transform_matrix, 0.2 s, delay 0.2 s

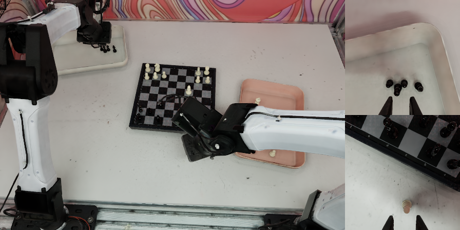R 191 -38 54, 34 20 -92, 40 -92 -5, 24. L 565 280 66, 52 -1 -85, -2 -100 0, 17. Camera -126 1 708, 53 4 -85, 5 -100 -1
right matrix: 0.852 0.399 0.339 0.191 0.351 -0.916 0.195 -0.038 0.388 -0.047 -0.920 0.054; gripper: 0.024
left matrix: 0.855 -0.016 0.519 0.565 -0.012 -1.000 -0.010 0.280 0.519 0.002 -0.855 0.066; gripper: 0.017

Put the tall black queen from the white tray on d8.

left matrix: 0.850 -0.019 0.527 0.570 -0.015 -1.000 -0.012 0.284 0.527 0.002 -0.850 0.065; gripper: 0.016
